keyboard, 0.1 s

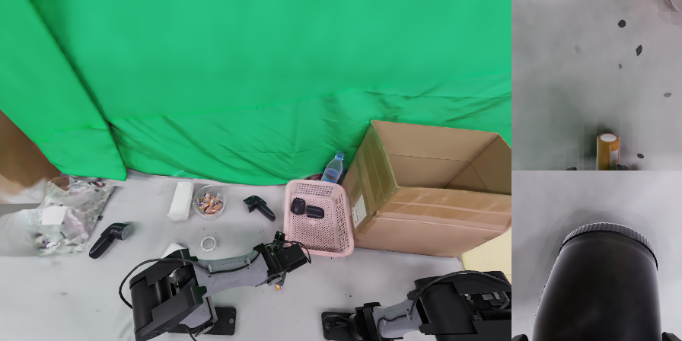R 589 771 92, 13 97 20, 77 3 -64, 81. L 57 791 215, 7 96 28, 94 3 -34, 25. Camera 817, 1 78 63, 100 -1 0

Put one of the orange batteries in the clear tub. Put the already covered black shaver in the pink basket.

R> x1 L> a1 x1
